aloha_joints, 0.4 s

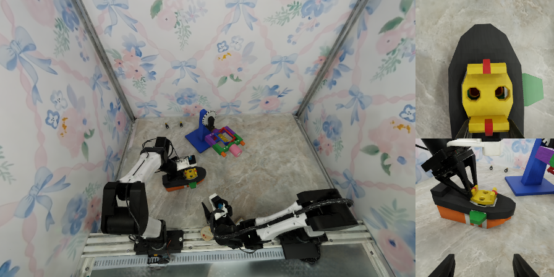R joints 95 102 43 27 63 27, 118 88 127, 85 46 -26, 48 -88 0, 55. L joints -4 84 54 -51 27 71, 263 207 101, 10 -48 -87, -98 -20 0, 32. Camera -123 113 859, 62 -3 -78, -5 -100 1
[-0.073, 1.465, 0.938, -0.885, 0.474, 1.246, 0.34, 1.650, 1.776, 0.752, 0.476, 1.092, 0.480, 0.59]

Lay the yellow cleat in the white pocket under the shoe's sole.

[-0.073, 1.464, 0.938, -0.883, 0.463, 1.245, 0.00, 1.650, 1.775, 0.752, 0.476, 1.092, 0.480, 0.60]
